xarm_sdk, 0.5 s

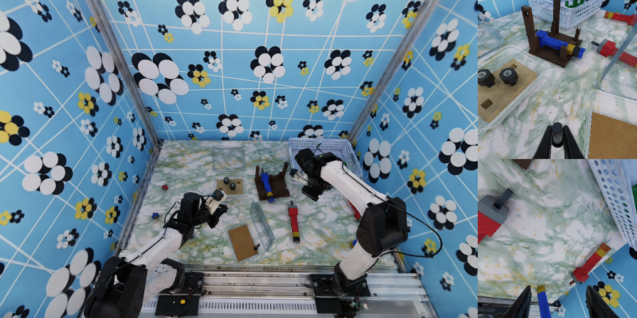R 314 -254 148, 12 -33 -94, 70 -64 32, 56. L 257 134 109, 52 -69 -49, -78 -62 5, 9. Camera -124 65 896, 64 1 -77, 1 -100 0
right.set_servo_cartesian([313.5, -253.8, 147.9, 161.4, 8.8, 44.7])
right.set_gripper_position(506)
left.set_servo_cartesian([257.0, 133.8, 109.3, 174.4, -60.2, -46.6])
left.set_gripper_position(79)

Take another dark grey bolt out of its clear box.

right.set_servo_cartesian([253.4, -306.4, 161.0, 163.8, 21.4, 55.8])
right.set_gripper_position(557)
left.set_servo_cartesian([278.2, 143.2, 60.5, 179.7, -68.5, -54.7])
left.set_gripper_position(0)
